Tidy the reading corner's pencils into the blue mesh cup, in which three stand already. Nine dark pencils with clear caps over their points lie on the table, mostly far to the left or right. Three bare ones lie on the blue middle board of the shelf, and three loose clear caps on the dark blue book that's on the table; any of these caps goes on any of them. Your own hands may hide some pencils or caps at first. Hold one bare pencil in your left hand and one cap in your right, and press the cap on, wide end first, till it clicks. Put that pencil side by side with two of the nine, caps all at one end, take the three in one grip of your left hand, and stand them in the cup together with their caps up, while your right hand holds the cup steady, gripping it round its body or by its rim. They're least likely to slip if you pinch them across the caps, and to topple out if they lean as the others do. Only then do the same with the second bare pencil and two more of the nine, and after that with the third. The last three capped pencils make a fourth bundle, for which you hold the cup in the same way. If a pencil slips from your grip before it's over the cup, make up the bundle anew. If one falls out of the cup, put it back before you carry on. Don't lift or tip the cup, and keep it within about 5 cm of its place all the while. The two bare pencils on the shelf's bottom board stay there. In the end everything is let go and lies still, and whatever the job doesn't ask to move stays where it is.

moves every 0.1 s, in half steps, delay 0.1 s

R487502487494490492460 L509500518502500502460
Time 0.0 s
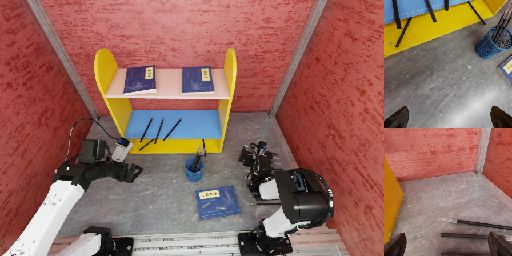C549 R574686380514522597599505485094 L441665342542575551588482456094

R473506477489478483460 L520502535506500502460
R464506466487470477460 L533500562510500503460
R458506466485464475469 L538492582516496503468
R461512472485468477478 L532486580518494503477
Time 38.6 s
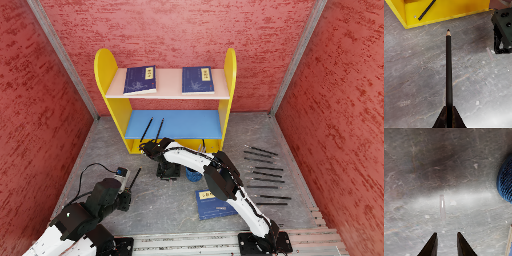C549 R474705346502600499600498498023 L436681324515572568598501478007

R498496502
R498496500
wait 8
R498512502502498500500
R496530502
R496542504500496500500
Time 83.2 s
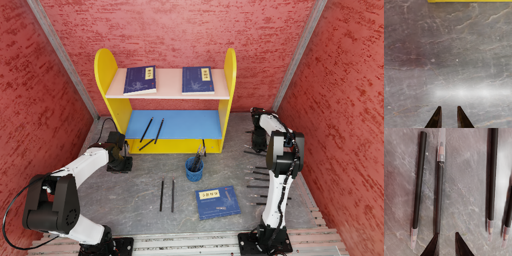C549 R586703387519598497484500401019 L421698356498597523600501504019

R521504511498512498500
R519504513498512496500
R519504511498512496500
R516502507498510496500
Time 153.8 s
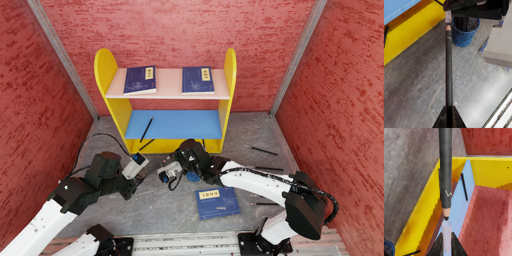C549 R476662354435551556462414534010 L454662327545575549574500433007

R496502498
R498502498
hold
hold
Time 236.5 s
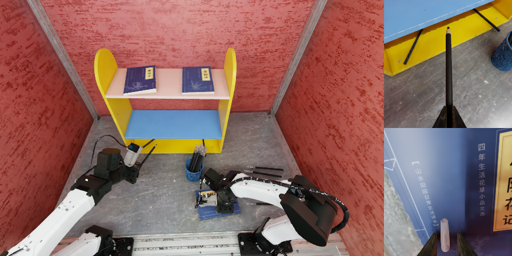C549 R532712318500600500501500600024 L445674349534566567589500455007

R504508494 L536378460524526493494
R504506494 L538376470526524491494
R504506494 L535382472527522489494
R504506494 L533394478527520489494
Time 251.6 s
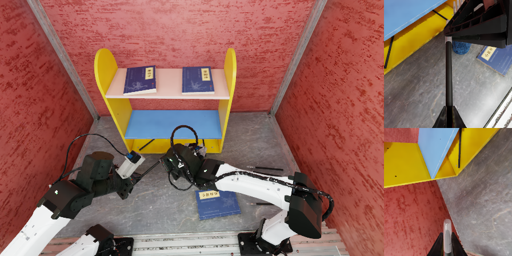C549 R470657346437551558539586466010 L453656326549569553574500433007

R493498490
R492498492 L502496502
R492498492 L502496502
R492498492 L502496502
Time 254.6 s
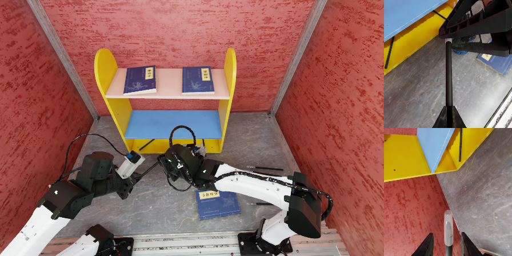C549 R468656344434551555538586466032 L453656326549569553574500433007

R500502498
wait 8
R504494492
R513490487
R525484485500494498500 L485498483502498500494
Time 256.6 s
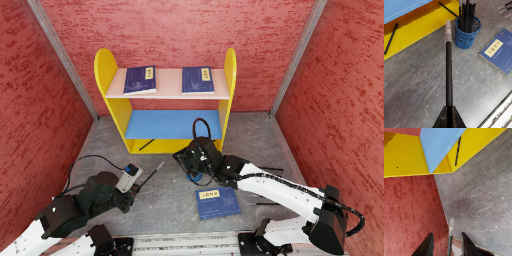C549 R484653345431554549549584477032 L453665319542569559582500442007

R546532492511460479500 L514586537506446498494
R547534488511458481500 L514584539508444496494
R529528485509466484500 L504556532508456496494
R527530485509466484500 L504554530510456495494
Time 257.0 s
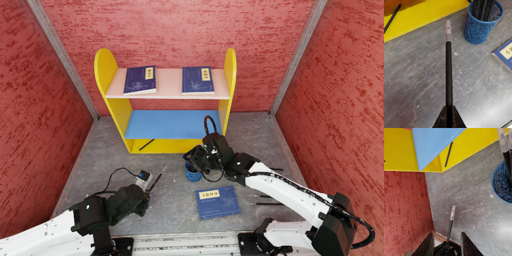C549 R494657346431558543559580487032 L458679321528571564591502458007

R531530488509464484500 L509560528510458495494
R545536490509462482500 L511582525508456498494
R533528490507470486500 L501566518506466500494
R531528486507464486500 L499562518508462498494
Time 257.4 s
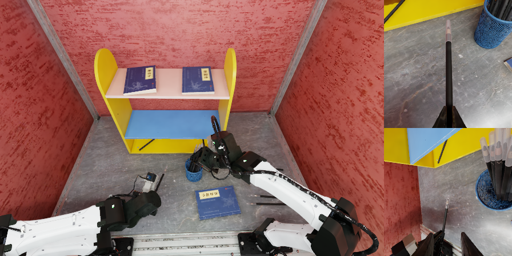C549 R501661347431561538566575498032 L462689324517571569596503474007

R537532486507462484500 L501560520510460495494
R547536488507462482500 L503574518510458501494
R559544487509456480500 L493578514508460502494
R563550483509450478500 L489562511510462499494
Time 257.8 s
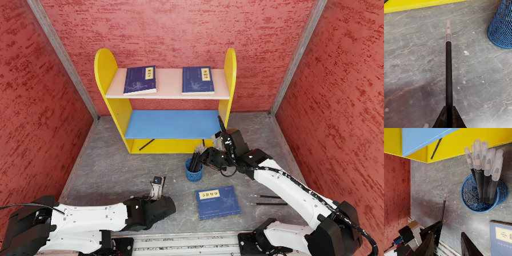C549 R508664348431565533571570510032 L465701326505571571599504490007

R547542480507456482500 L487534511512472497494
R545548478505452480500 L484514509510480499494
R551550481505448480500 L484496507510488501494
R543540482503456484500 L480494505508492504494
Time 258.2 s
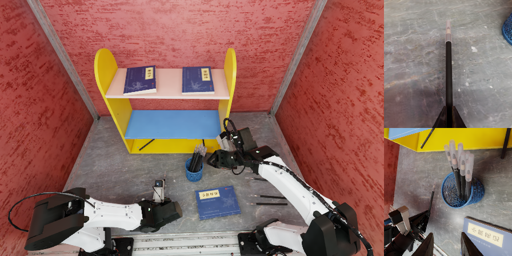C549 R519669349434570526575561526032 L467707327499570572600499502007

R547534486505456484500 L476498503507496510494
R549526486509450486500 L474500501505496512494
R537520490507458490500 L474502501503498512494
R547528490505458488500 L476504499501498510494
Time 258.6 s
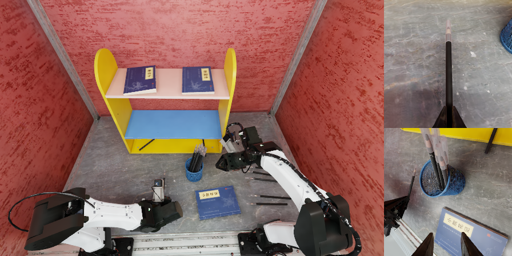C549 R527675349438576519576552539032 L467706328499568574600498504007

R551530487507452486500 L482506497500500508494
R541522488505460490500 L484506497500500506494
R549526488505458488500 L488506497
R555530487505454486500 L492506498
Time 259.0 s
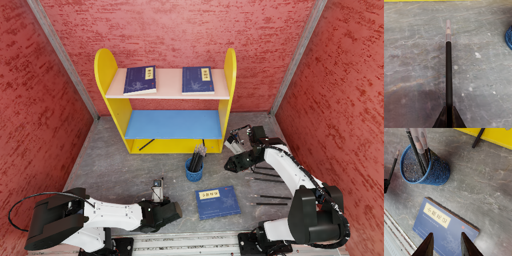C549 R538680350443581513572542555032 L465706328496567574600501505007

R545526490503462488500
R555532491503460484500
R561536489503456482500
R551530489501464486500
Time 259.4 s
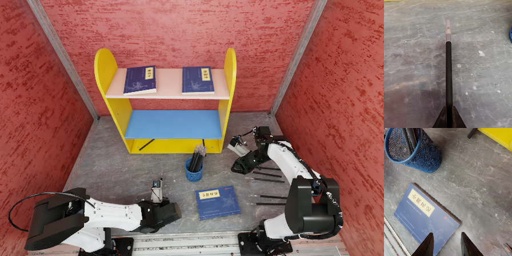C549 R545684351447584509566534567032 L464707327495567574600502505007

R559534489501462484500
R561536487503458482500
R551530487499464486500
R557534487499462484500
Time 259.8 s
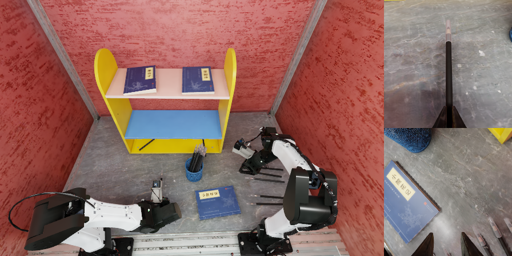C549 R556689352455589507555522580032 L464707327495567574600502505007

R561536487501458482500
R551530487497466486500
R557534489499464484500
R560536493501460482500
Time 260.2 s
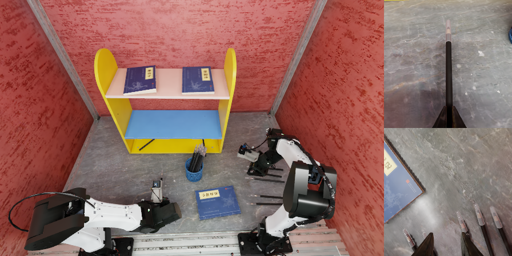C549 R566694353463593505544513589032 L464707327495567574600502505007

R552532493499466486500
R552532493499468486500
R546530492499468488500
R544530492499470490500
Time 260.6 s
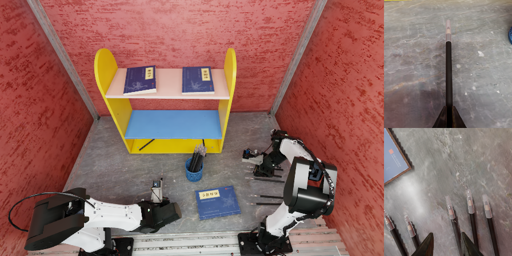C549 R574698353471596505531505595032 L464707327495567574600502505007

R539530490496474492500
R521522487492480496500
R515520485490484497500
R513522483490486499500
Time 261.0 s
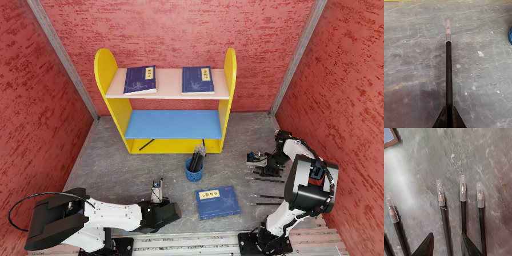C549 R581700355477597506521499598032 L464707327495567574600502505007

R513522483488488499500
R513522483488488499500
R511522481488488499500
R511522481488488499500
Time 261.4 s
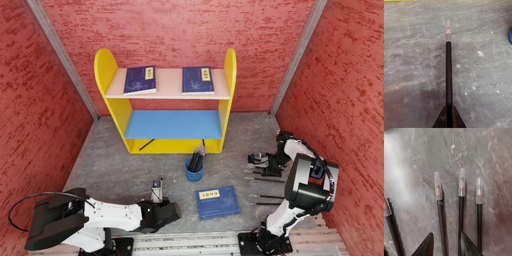C549 R584702356479598507516496599032 L464707327495567574600502505007

R511522481488490501500
R505522478486492503500
R499518476486496503500
R493516476486496505500
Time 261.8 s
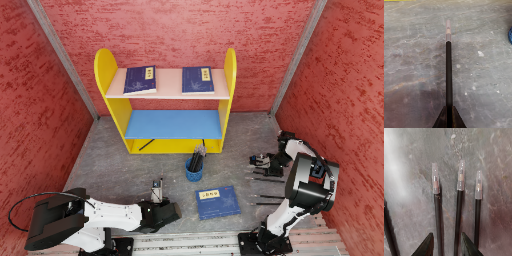C549 R586703356482598508512494599032 L464707327495567574600502505007

R491516476484498505500
R491516474484498505500
R491514474484498505500
R491512474486498505500
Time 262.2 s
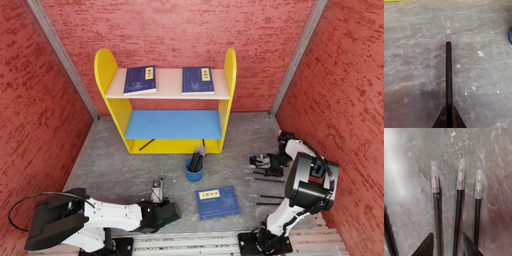C549 R586703356482598507512495599032 L464707327495567574600502505007

R491508480488500505500
R495504486492500504500
R497502490
R498500496
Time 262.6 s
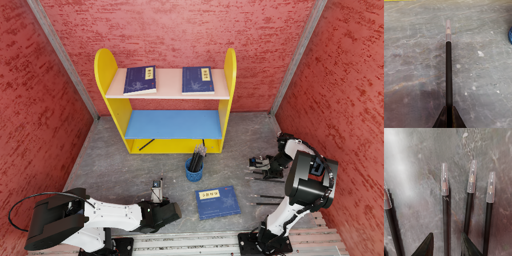C549 R585705354480598502511500599032 L464707327495567574600502505007

hold
hold
hold
R494516502502498500491 L500514498
R490530501500498500491 L500526500
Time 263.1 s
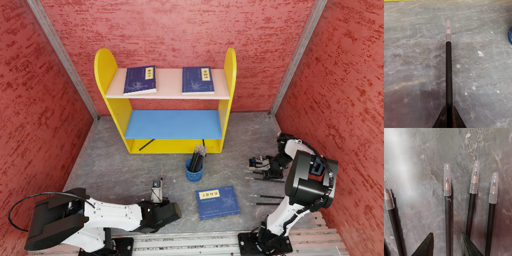C549 R585705353480598501511502599030 L464707327495567574600502505007

R488536503502498500495 L500532500
R492538508 L502532500
R491532514 L506526500
R493528514 L504524502
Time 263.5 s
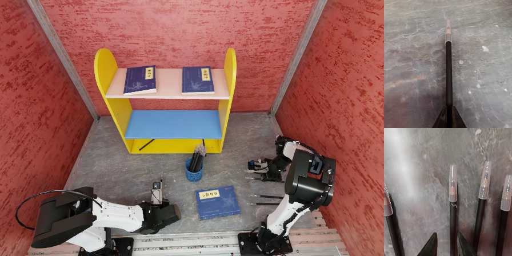C549 R584709351479598499511503599024 L463711327495567574600502505007

R493522514 L504520502
R495520512 L502514500
R495522512 L504508500
R493524510 L502506500
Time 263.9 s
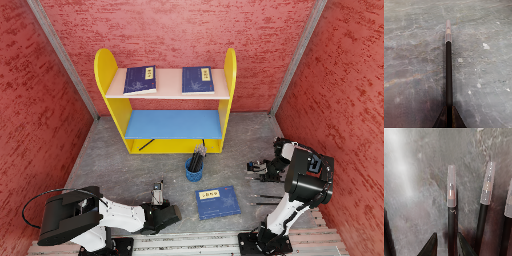C549 R584712352479598500510502599024 L464713327496567574600501505007

R494524508 L500508500
R493516510 L498508500
R495510510 L498506500
R495508510
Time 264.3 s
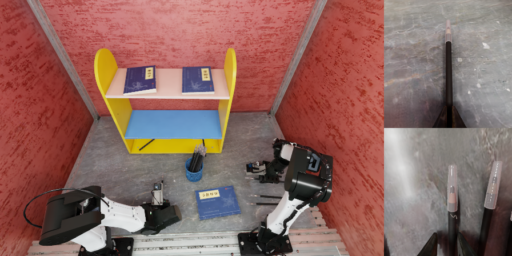C549 R584714352479598500510502599024 L464713327496567574600501505007

R495510510
R495510510
R495508510
R495508510
R495508510
R495510510
R495510510
R495510510
R495508510
R495510510
R496508508
R496508508502500500477 L500502498500500502514
R494508508502500500477 L500502498500500502513
R494508502498500500492 L500502500500500500510
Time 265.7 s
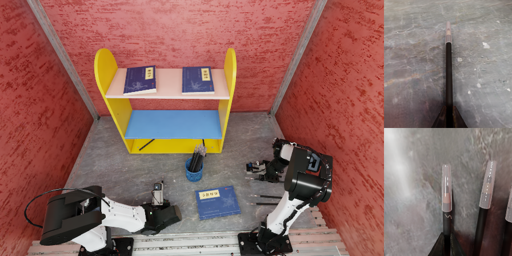C549 R584714353480598502510500600008 L464713327495566575600502505014

R494508500498500502494
R494508500498498502494
R494508500498498502494
R494486500 L500490498
R494462500498500502494 L500482498
R481438489498510502494 L500474498
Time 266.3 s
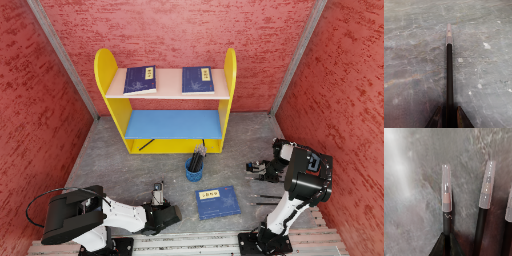C549 R584714353480598501510501599007 L464714327495566575600502505018

R471416482500522500494 L502466500500500500500
R469414480504524500494 L504466504
R456432468502528500494 L501456510496498498500
R443458449498530502494 L497446514494498498500
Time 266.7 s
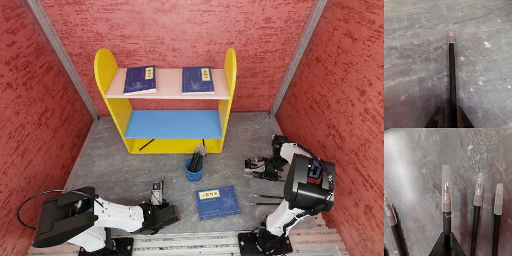C549 R580705352481598504517499599007 L463711326495568573600503504018

R427474436496530504494 L493436516490500497500
R446478451498526504494 L493450514492500500500
R450474461500528502494 L475466519488502503500
R446476461502530502494 L459478528484502505500
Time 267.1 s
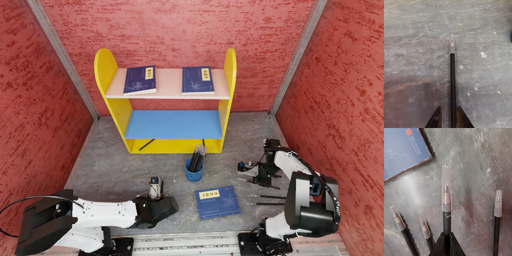C549 R571702343481598504525501597007 L462705328496571570600500505018

R432476450502532502494 L448478537480502501500
R452478463502528500494 L465480528486506501500
R454480470500532500494 L467486524484510501500
R448486469500534500494 L465488528482512501500
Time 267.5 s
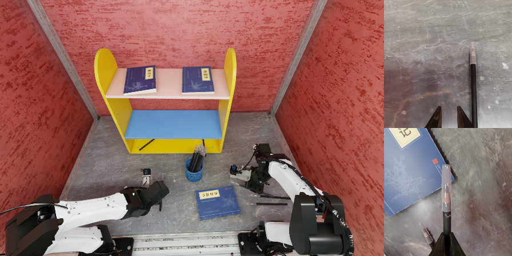C549 R560700336481598506536501593007 L454703333494579562600501509018

R432486460500534500494 L454484538482508499500
R453484474504532500494 L470482531488510497500
R453484482504536500494 L478476533488512497500
R447486481504538498494 L476472541488512495500
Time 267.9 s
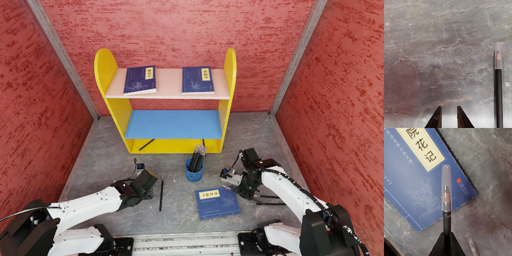C549 R550699330481598506543502590007 L445705336492585552599503510018

R427486476504536498494 L463468550488508495500
R446486489506534500494 L474474539492510496500
R446486501508538502494 L474480535488512497500
R438486507510540503494 L468480538486512497500
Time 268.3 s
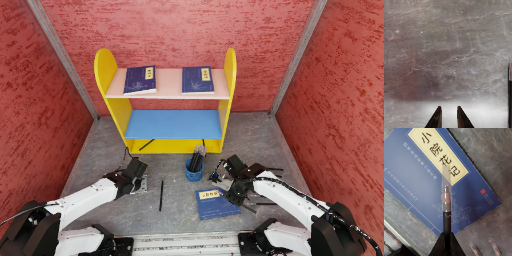C549 R540699323485599506554503584007 L438703341495590544600502508018

R416484504512538505494 L455474552486508497500
R429480514514534507494 L470474543492508498500
R423472524515536511494 L472476539492510498500
R415472522515538511494 L466478538488510497500
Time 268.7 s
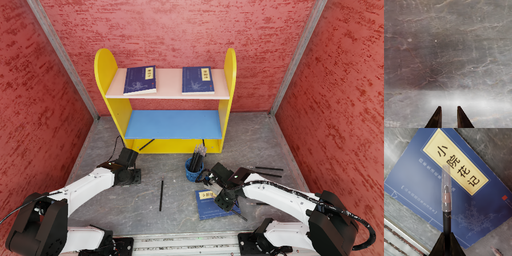C549 R532701319490599506561502579007 L431703346495593536600501509018

R399474515515536511494 L451476548486508497500
R417474516513530511494 L462476540492506500500
R417474518513534513494 L472478531494508500500
R411474515513534513494 L477482525494508500500
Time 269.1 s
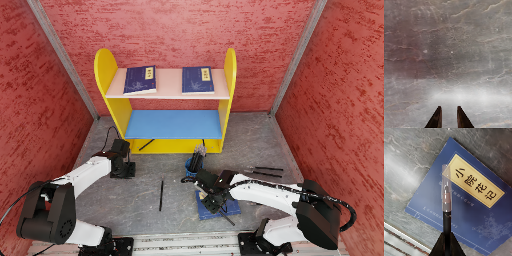C549 R520701317492599509572500570007 L424702351497596527600501508018

R395474509513534513494 L472482531492506498500
R413474512513528513494 L474480529
R415474514513532513494 L487480521
R411474511513534513494 L497482512
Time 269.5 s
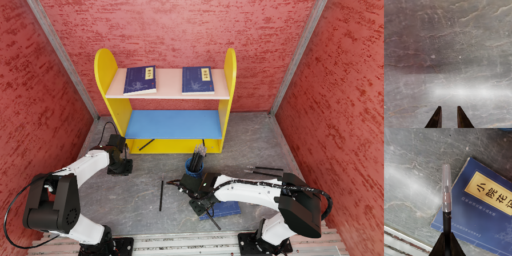C549 R509701315494599511579498561007 L420702354498598522600501506018

R396476505511534511494 L499482512
R419476508509528511494 L497482516
R425478522510532509494 L497482516
R424478532510536507494 L497484516
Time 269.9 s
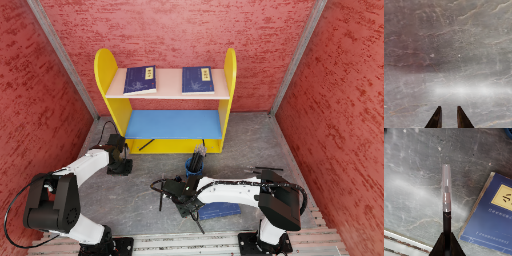C549 R496701314494599514586498551007 L421701354499598521600500505018

R410480537510538507494 L497490510
R419484556510538507494 L498494504
R440486573510538507494 L500496502
R453486590510538505494
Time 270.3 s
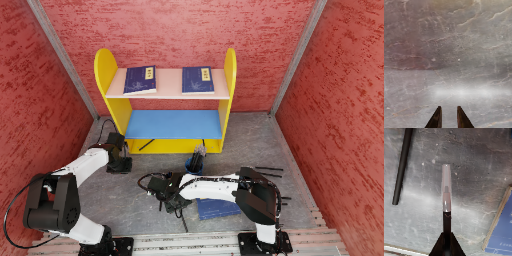C549 R483703318496599515593498536007 L420700355499597523600500504018

R472482577508528504494
R478484577510526505494
R484484571508522502494
R480486575508522502494
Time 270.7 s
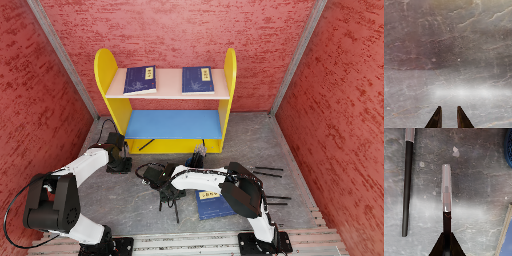C549 R479704327498599516597498523007 L420700355499597523600500504018

R482486573510520505494
R489484564510516503494
R492480546510512503494
R490486538510510505494
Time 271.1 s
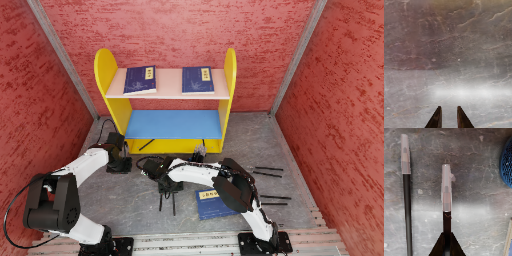C549 R477706335500599516599497514007 L420700355499597523600500504018

R492490534508510504494
R492494534508512504494
R490498536510512505494
R488496535510512505494
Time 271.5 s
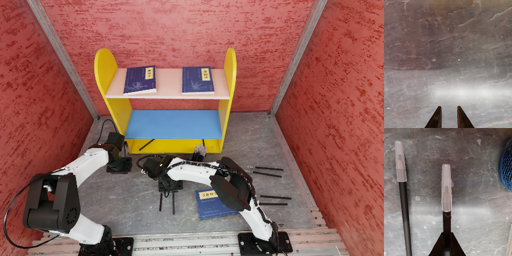C549 R477707336502599516599497512007 L420700355499597523600500504018

R484492537512512507494
R482488537512510509494
R484482537512508509494
R484478535512506509494
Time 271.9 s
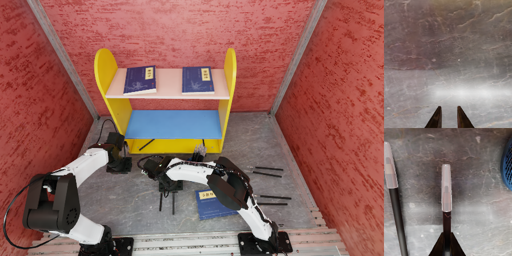C549 R478710337504599515600495508007 L420699355499597523600500504018

R484478533512506509494
R484478531512504509494
R484478531512504509494
R487480527510504507494
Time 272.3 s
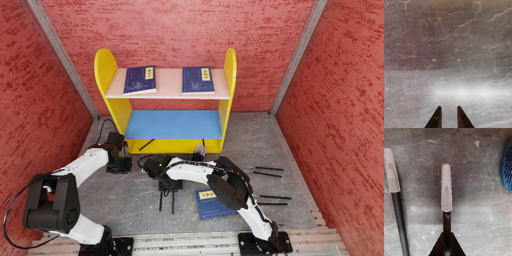C549 R477710339503599516600496506007 L420699355499597523600500504018

R491484518508502504494
R496490508
hold
hold
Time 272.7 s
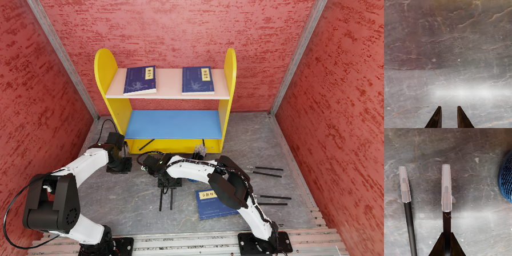C549 R476708342501598520600498505007 L420699355499597523600500504018

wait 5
R500510498
R500518498
R502526498
R504530496
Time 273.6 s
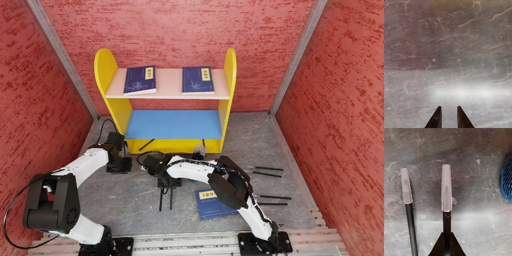C549 R475708342500598521600499505007 L420699355499597523600500504019

R504530496
R502530498
R504534498
R504536496
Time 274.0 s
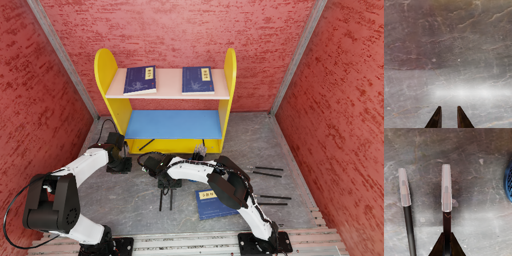C549 R475710342499598522600500505007 L420699355499597523600500504019

R508536494496500496494
R508532494496500494494
R508528494496500494494
R506526494496500494494
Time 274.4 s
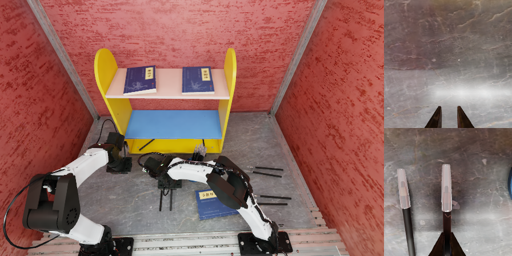C549 R475711342498598522600501505007 L420699355499597523600500504019

R508524494496500494494
R506522496
R506518496
R504512496
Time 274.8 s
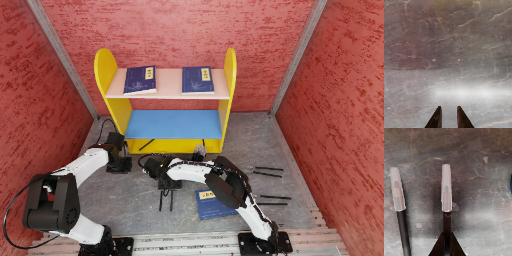C549 R475714342500598521600499505007 L420699355499597523600500504019

R502504498
hold
hold
R502500498500500500514
R502500498500500500513
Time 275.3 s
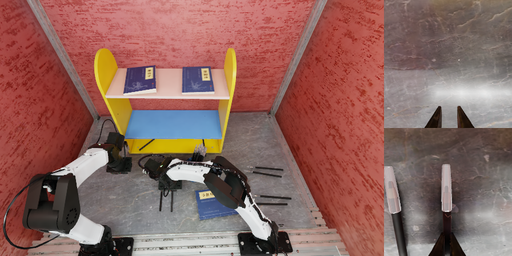C549 R476714342501598520600498505007 L420699355499597523600500504019

R502500498500500500510
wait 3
R500490500
R500480500
R500468500
R500458500500498500500
R503430488502488500500
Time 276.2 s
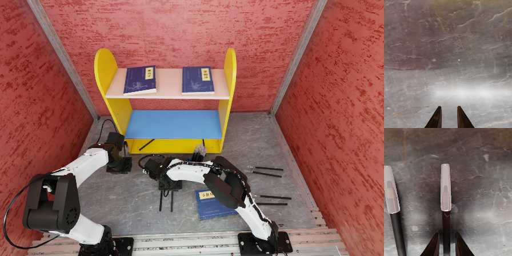C549 R476715342501598520600498505019 L420699355499597523600500504019

R503406478504476502500
R510398458506468504500
R517404439508464504500
R530426421506462500500
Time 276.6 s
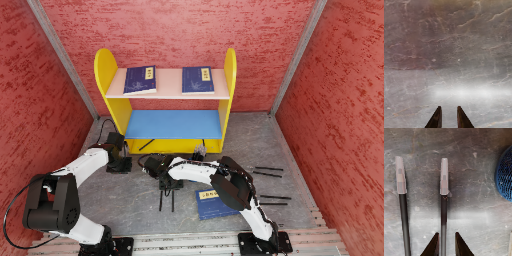C549 R477708340501598520599497510019 L420699355499597523600500504019

R525454443504470498500
R542464466504470498500
R559466481506468498500
R561464485508468500500
